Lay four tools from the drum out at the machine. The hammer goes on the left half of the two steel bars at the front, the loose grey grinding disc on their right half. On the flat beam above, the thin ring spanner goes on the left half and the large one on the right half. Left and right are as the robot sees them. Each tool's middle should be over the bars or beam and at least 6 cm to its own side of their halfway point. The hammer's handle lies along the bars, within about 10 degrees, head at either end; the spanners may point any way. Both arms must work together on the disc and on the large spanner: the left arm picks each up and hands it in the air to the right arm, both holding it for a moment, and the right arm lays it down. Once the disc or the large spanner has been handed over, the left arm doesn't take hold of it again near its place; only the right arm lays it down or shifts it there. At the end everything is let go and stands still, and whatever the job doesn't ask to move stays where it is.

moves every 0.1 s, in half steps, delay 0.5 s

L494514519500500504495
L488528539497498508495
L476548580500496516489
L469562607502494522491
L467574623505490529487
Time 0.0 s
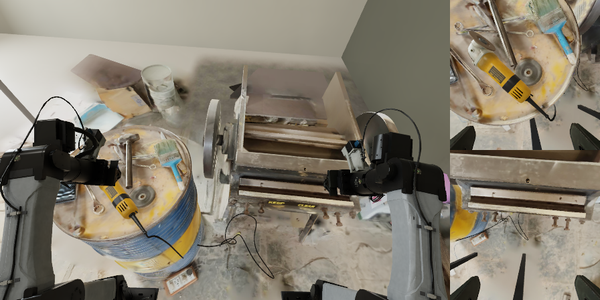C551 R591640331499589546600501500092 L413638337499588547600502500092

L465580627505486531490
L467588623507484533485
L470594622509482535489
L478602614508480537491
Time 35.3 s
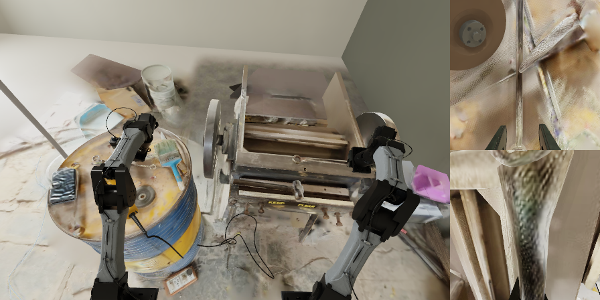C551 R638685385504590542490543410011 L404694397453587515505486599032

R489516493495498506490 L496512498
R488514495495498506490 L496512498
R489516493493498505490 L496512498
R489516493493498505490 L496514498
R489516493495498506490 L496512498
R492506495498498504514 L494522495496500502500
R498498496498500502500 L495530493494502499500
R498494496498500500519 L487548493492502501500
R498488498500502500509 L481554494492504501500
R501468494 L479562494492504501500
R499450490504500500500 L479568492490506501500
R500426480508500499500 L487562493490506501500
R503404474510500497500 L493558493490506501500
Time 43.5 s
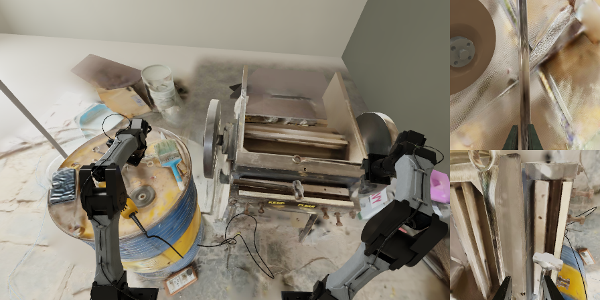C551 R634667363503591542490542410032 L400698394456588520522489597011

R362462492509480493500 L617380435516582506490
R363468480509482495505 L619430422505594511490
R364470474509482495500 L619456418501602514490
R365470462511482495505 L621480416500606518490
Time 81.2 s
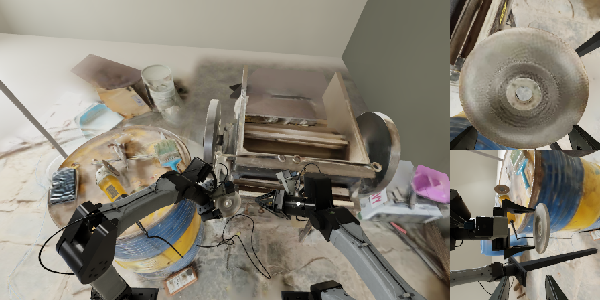C551 R531663329417545533550586508036 L499687336554584509521497402088

R496514498494496501500 L536446486504512480490
R496514498494496501500 L536444486504512480490
R496512498494496501500 L534446485504512480490
R496514498494496501500 L533444487504512480490
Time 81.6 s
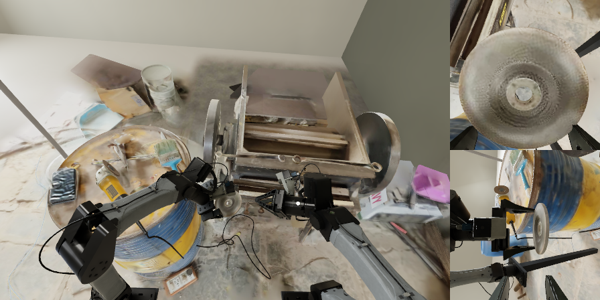C551 R532663329418545534550586507036 L499686336554583509520498402088

R496512498494496501500 L536444486504512480490
R496514498494496501500 L535444488504512480490
R496514498494496501500 L535446488504512480490
R500500500500500500500 L500500500500500500490
hold
L504494498
L511480491501504492490
L513472489501506490490
L513472487501506490490
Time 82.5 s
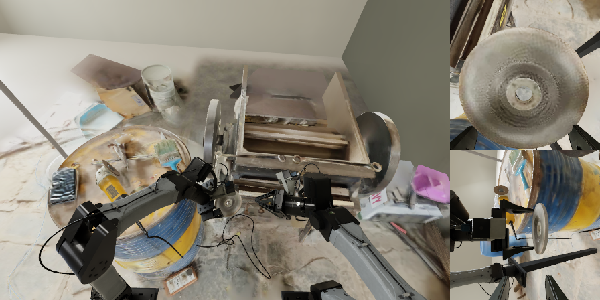C551 R532663329418546534551586507036 L499687336554584509521498402088

L515472487501506488490
R496504498 L515472487499506488490
R494510495494496501500 L516472485499506488490
R494512495492494503500 L516472485499506488490
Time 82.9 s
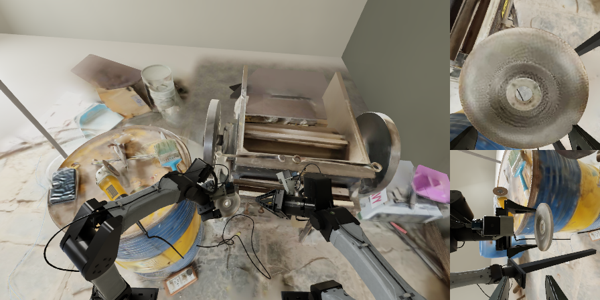C551 R532663329418546535551586507036 L498690337550586510522499403088

R494512495494494503500 L516472485499506488490
R494510495494494501500 L516472485499506488490
R496508496496496502500 L516472485499506488490
R496508496 L516472485499506488490
R496508498 L513474489501506490490
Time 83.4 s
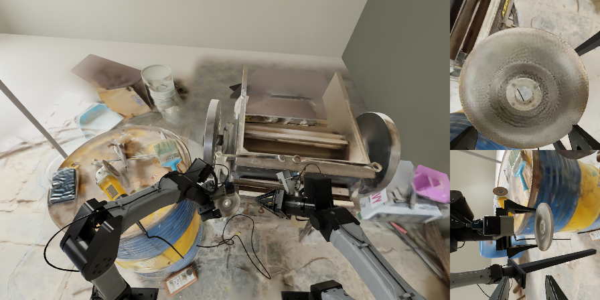C551 R532663329418546535551586507036 L498690338550586511522499403088

R496508498 L509476493503504492490
R496508498 L504478496503502494490
R496508498 L502478498505502494490
R496508498 L502478500504500496490
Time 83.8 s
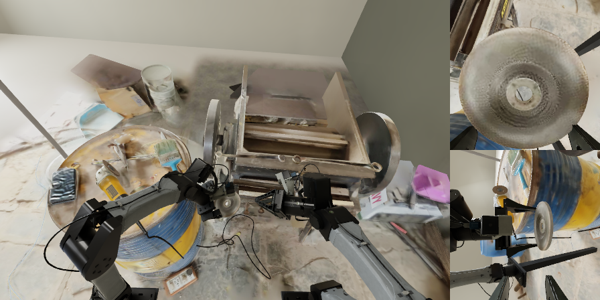C551 R531663329418546533551586506036 L499689337551585509522498402088

R496506498 L502480498504500496490
R498504498 L502480500504500496490
L502480500
L502480500
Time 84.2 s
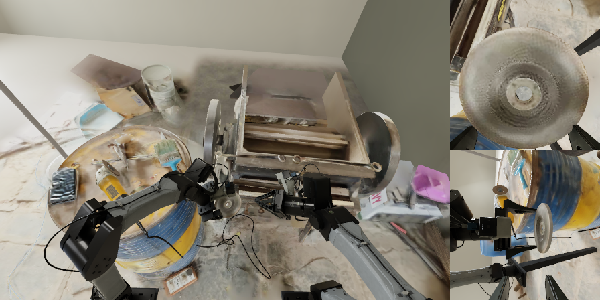C551 R531664329418546533551586506036 L499689336553585508521496402088

L502480500
L502480500
L502482500
L502490500
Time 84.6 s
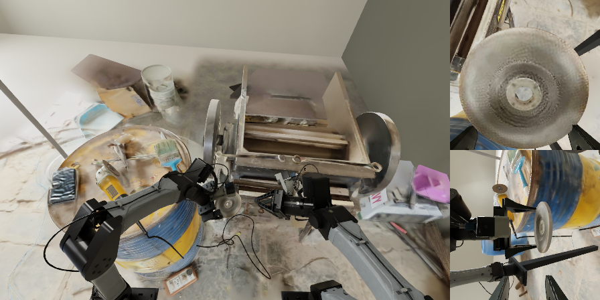C551 R531664329417546532550586505036 L499689336553584508521496402088

hold
hold
hold
R494514499496498502500
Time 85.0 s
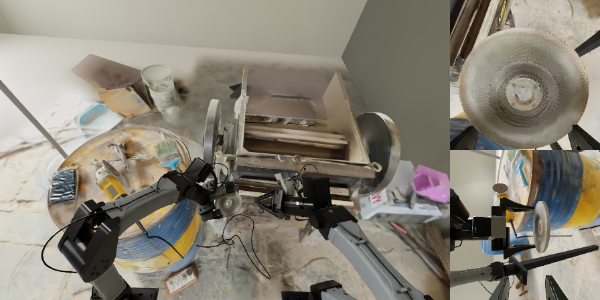C551 R531664329417546532550586505036 L499687336554584509521497402088

R488526499494496503500
R479540504491494505506
R473546507491494509506
R469550509491494511500
R467552509489494511500
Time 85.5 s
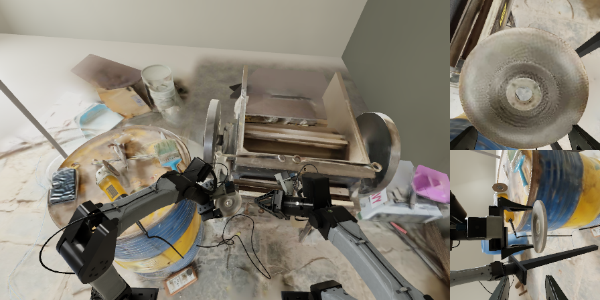C551 R531665329417546531550586506036 L499687336554584509521498402088

R463546508487496507500
R463540510490500503500
R461528512492502501500
R462524514492504499500
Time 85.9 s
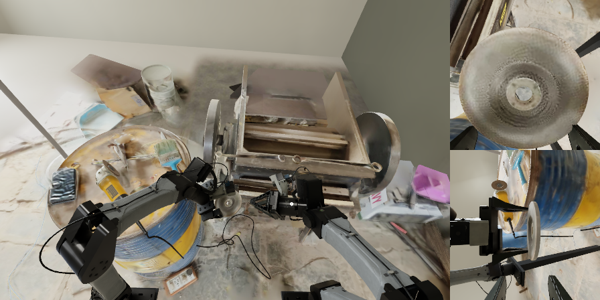C551 R528671331415544529547588507042 L499687336554584509521498402088

R468518517494508499500
R474512519496508498500
R484506518496510498492
R490504517498508498492
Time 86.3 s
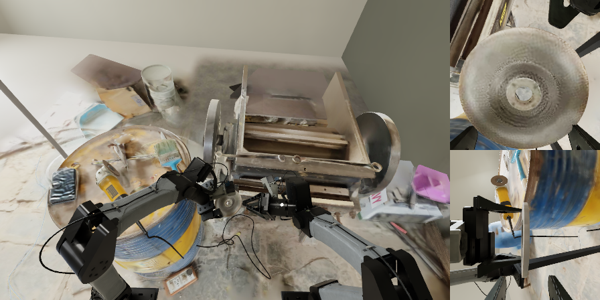C551 R522678333412541524543590507042 L499687336554584509521498402088

R494496518500508498462
R497496514500508498465
R499498514500508498489
R501502512498508496492 L502496502500500498487
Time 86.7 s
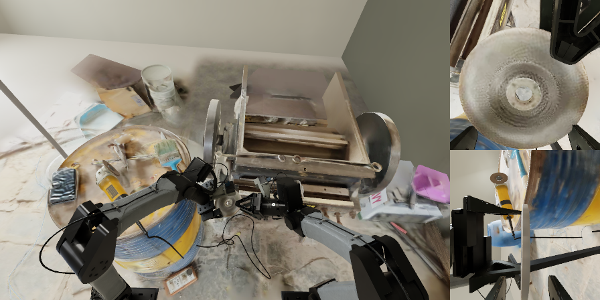C551 R516682333411541522543590505038 L499687336554584509521498402088

R501502512498508496492 L502496500500500498487
R501502512498508496492 L502496500500500498487
R501500514498508496492 L502496502
R499500514498508496492 L502496500
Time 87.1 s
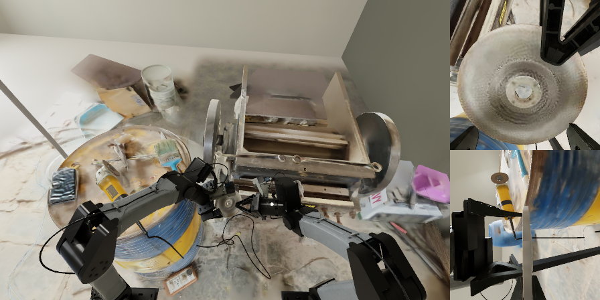C551 R515681334411539522542591506009 L499687336553584509521498402086

R501496514500508496492 L502496500
R503492512502506498492 L502496502
R503492512502506498492 L502496500
R503492512500508498492 L502496500
R503492512500508498492 L502496502
R503492512500508498492 L502496502
R503492512500506498492 L502496500
R503492512502508498492 L502496502
R503492512502506498492 L502496502
R503492512500506498492 L502496502
R503492512500506498492 L502496502
R503492512502506498492 L502496500
R503492512502506498492 L502496502
R503492512502506498492
R503492512500508498492
R503492512500506498492
R503492512500506498492 L502496500
R501498508 L502498500500500498514
R502502502500502498492 L502500500
L494498497500500500505
L482502494
R496494498 L467498491
R496494498 L455498485
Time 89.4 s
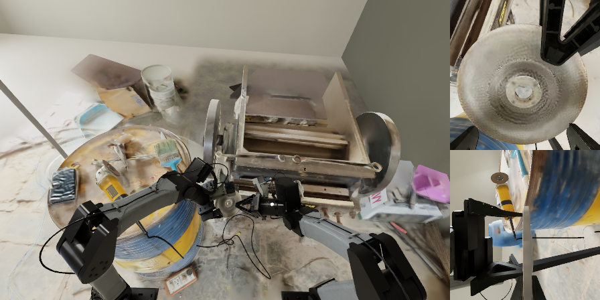C551 R515681334411539522542591506009 L499687336553584509521498402086

R510504501500502504492 L443476488500500504500
R523512506498508504492 L436458496502500504500
R558532518493522505492 L426454493
R591548531491534509492 L422450492506502505500
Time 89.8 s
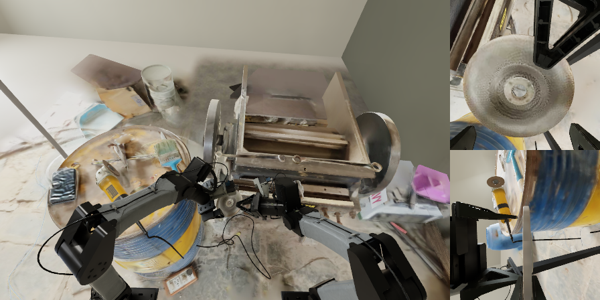C551 R516682335413542525544590504009 L500685336556582510520498402091

R621556536489544511492 L407464483504504504500
R635560534484548515492 L394482473501504506500
R640552528486550517492 L394490471502506504500
R640542524490550519492 L399500466499508506500
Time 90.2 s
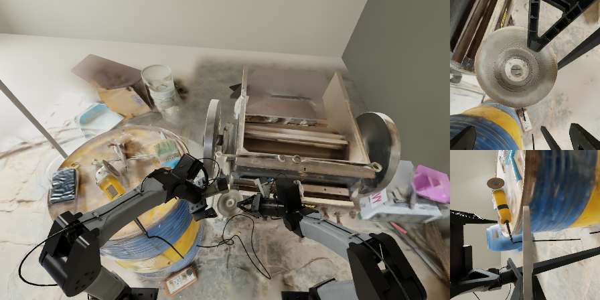C551 R518683335413541527543590503009 L493678334556582509521497402091

R641532520492548521492 L424508472497508506500
R641526520494546521492 L448512479499510506500
R644516527498544520492 L471518485497508506500
R647506535504540519492 L481522488495506506500
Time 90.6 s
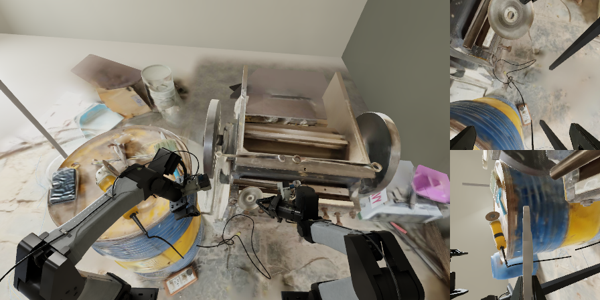C551 R539692343423539550538592489009 L478669331556582511523497403091

R646512531504536519492 L485524488493504505500
R648514531506534517492 L485524490493502505500
R646520525506530517492 L487526493493502507500
R645528521507528515492 L488526497493502507500
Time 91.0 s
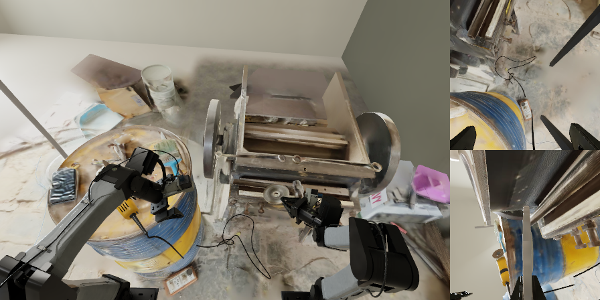C551 R569698351443534575524594476009 L467665328557581512522499402091

R641538516507524515492 L488526497493500507500
R637542512509520513492 L488526497493500507500
R611542511507514511492 L488526497493500507500
R587540511507508507492 L488526497493500507500
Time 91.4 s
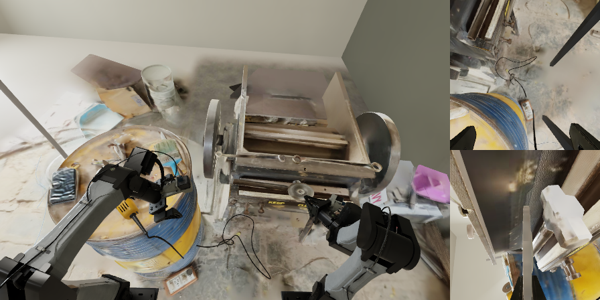C551 R595703355462530588510595472009 L467665328557581512520500402091

R544532519508500503492 L488526497493500507500
R518528524508496501492 L488526497493500507500
R502524524506494501492 L488526497493500507500
R500524524506494501492 L490526497493500507500
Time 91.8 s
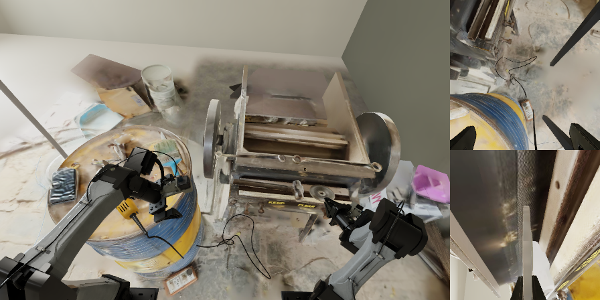C551 R617712357476528593499596471009 L467665328557581512520500402091

R498518522504494498492 L492522497493500507500
R496518518 L494514497495500506500
R495516512502496500509 L496510498
R493516507 L496508500
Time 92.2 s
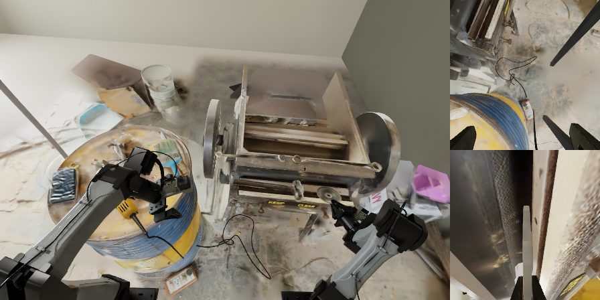C551 R626719359480526594495596472009 L467666328557581512520500402091

R493516505500498502517 L498508500
R493516505498498504517 L498508500
R493512505498498504509 L498508500
R494520501493500505500 L498508498
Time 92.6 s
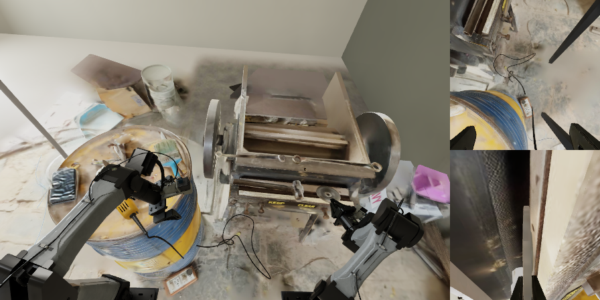C551 R627721362479524595497597475009 L466667327555583510520499402091

R494520501493500505500 L498506500
R494520501495500506500 L498506498
R494518495495500506500 L498506498
R493522485493500507500 L498504500
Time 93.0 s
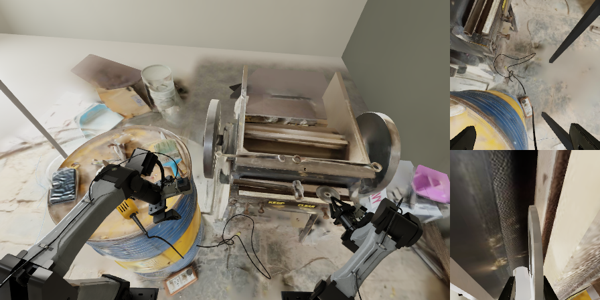C551 R626720362478522595499597477024 L466667327555583510519499402091

R497516470493500505500 L498504500
R499512454493500505500 L498504500
R500500438493500505500 L498504500
R505488428495500506500 L498504500
R507460428
R508416439507494495500
R509386453513490487537
R506384456514490485537
R500404462513490487540
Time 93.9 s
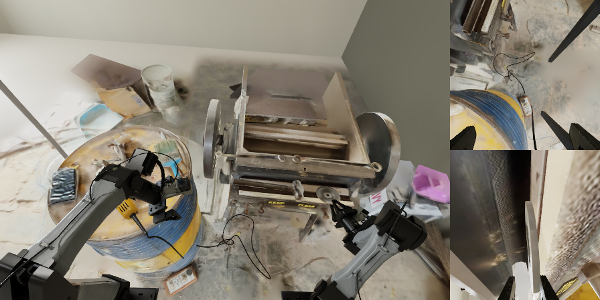C551 R627722355479526594493596472025 L466668327555583509519498402091

R499416466513490487530
R498434476511490489518
R500446482511492489500
R499460494511492487500
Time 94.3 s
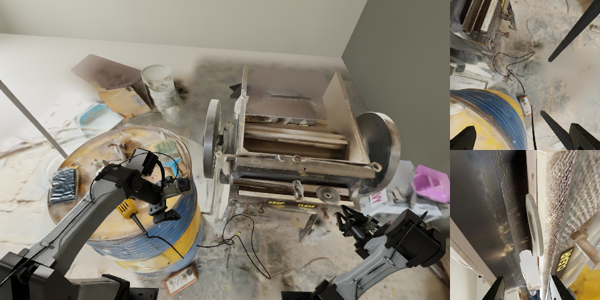C551 R630711346479528594490595469062 L465668327554583509520498402091

R498474500511492491500
R498480500509492493500
R498482500509492495500
R498480500509494495500
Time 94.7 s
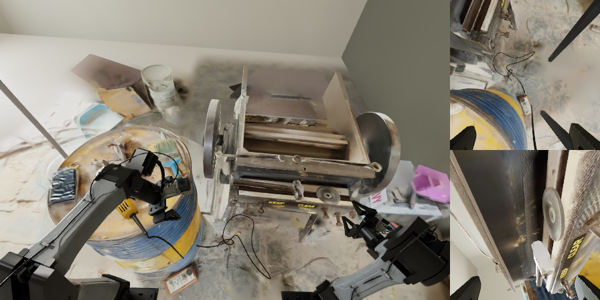C551 R630702342478528594491595470091 L465668327554583509520498402091

R500480502509494495500
R500480500509494495500
R500480500509494495500
R500480500509494495500
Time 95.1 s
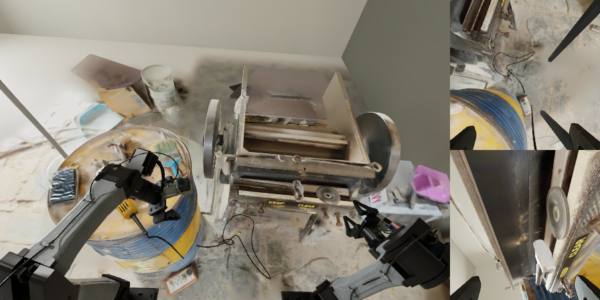C551 R630701341478527594494595471091 L465668327554583509520498402091

R502480500509494495500
R500480500509494495500
R502482500507496495500
R504484500507498495500
R504484500507498495500
R504484500507498495500
R502486500504498496500
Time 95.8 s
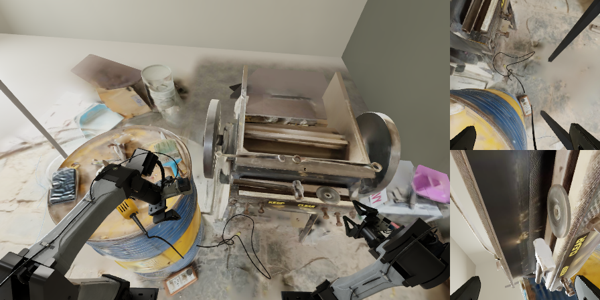C551 R629701341477526594494596472091 L465668327554583509520498402091

R502486500
R502486500
R502486500
R502486500
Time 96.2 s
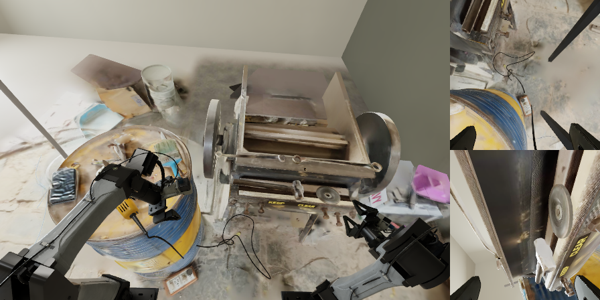C551 R630700342477526594495596473091 L465668327554583509520498402091

R502486500
R502486500
R502488500
R504494500
R504496500
hold
R504498500
R504498500
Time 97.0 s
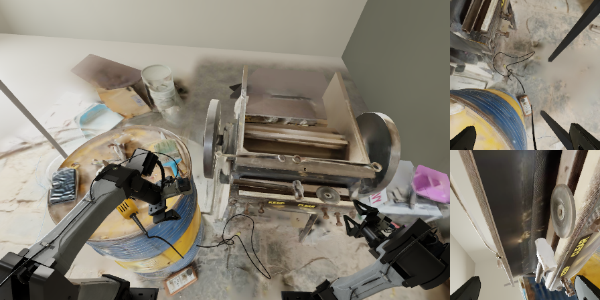C551 R629699342476525594496596474091 L465668327554583509520498402091

R504498500
R504498500
R504498500
R504498502
R504498502
R504498502
R504498502
R504498502
hold
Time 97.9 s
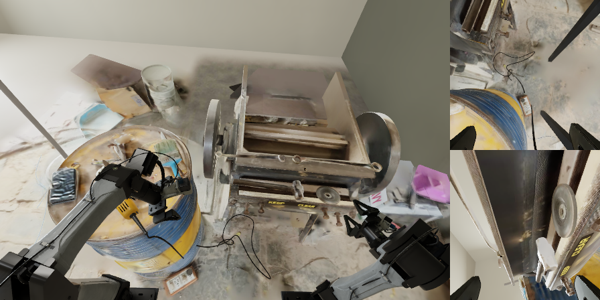C551 R630699341476524594497597474091 L465668327554583509520498402091

hold
hold
hold
hold
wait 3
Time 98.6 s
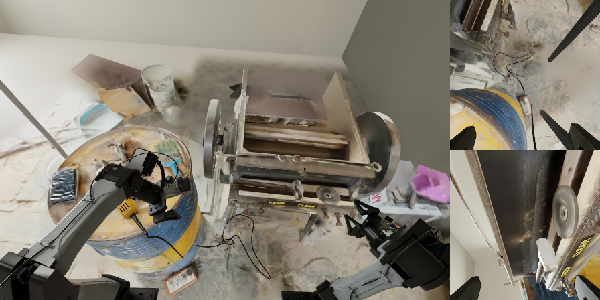C551 R630698342476524594497597475091 L465668327554583509520498402091

done
